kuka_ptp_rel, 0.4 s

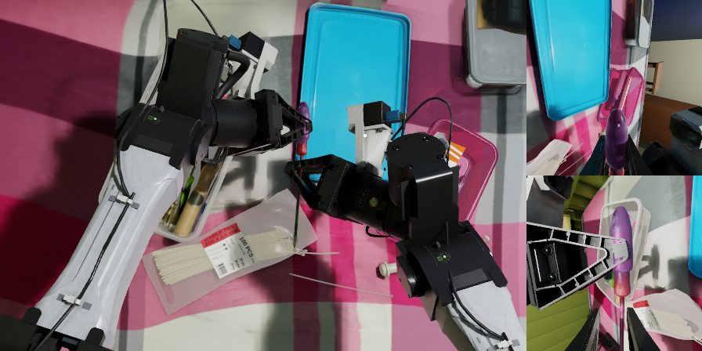R joints 18 83 53 -12 -36 50, 337 -16 167, 39 74 -55, -6 -57 -82, 28. L joints -16 110 86 -36 48 -34, 398 -17 159, 11 -81 -58, 1 -58 82, 19. Camera 227 27 861, 15 0 -99, 2 -100 0

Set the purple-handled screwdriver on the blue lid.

R: PTP_REL {A1 0.00, A2 -0.13, A3 0.03, A4 0.01, A5 0.00, A6 0.08}
R: GRIP(27.7)
L: GRIP(3.0)
